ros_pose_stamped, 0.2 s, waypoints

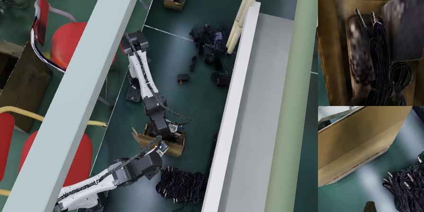R 197 -79 169, 27 49 -83, 86 -50 -2, 0. L 178 65 50, 17 -16 -97, 0 -99 16, 32. Camera 277 -299 1392, -10 34 -94, 96 28 0
right_pose: {position: {x: 0.1971, y: -0.0786, z: 0.1690}, orientation: {x: -0.830, y: -0.475, z: -0.248, w: 0.154}}
right_gripper: {position: 0.0000}
left_pose: {position: {x: 0.1782, y: 0.0651, z: 0.0502}, orientation: {x: 0.993, y: 0.007, z: 0.085, w: 0.079}}
left_gripper: {position: 0.0315}

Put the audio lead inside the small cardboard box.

right_pose: {position: {x: 0.1991, y: -0.0790, z: 0.1667}, orientation: {x: -0.831, y: -0.473, z: -0.252, w: 0.149}}
left_pose: {position: {x: 0.1764, y: 0.0697, z: 0.0484}, orientation: {x: 0.994, y: 0.007, z: 0.080, w: 0.072}}
left_gripper: {position: 0.0312}
